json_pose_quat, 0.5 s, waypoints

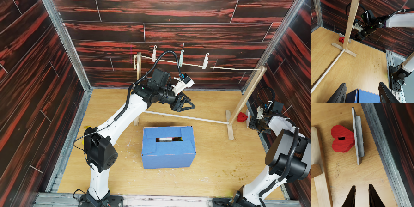R 395 -496 84, 42 -15 -89, -35 -94 -1, 22. L 353 -88 332, 3 -91 -41, -92 -18 35, 51. Camera -101 53 893, 63 2 -78, 3 -100 0
{"right": {"position": [0.395, -0.496, 0.084], "rotation": [0.035, 0.957, -0.175, 0.228], "gripper": 0.022}, "left": {"position": [0.353, -0.088, 0.332], "rotation": [0.448, 0.703, -0.457, 0.309], "gripper": 0.051}}

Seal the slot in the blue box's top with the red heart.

{"right": {"position": [0.419, -0.506, 0.083], "rotation": [0.091, 0.956, -0.130, 0.247], "gripper": 0.039}, "left": {"position": [0.352, -0.087, 0.336], "rotation": [0.447, 0.701, -0.459, 0.313], "gripper": 0.053}}
